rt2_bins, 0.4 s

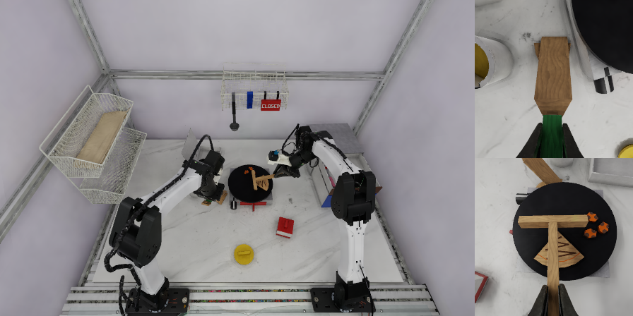R 429 -118 132, -4 63 -77, 100 7 0, 11. L 338 142 110, 23 -7 -97, -31 -95 0, 17. Camera -126 54 890, 65 -1 -76, 0 -100 1

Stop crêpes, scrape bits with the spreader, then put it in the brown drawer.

0 128 128 128 128 128 128 255 121 134 128 128 128 115 255
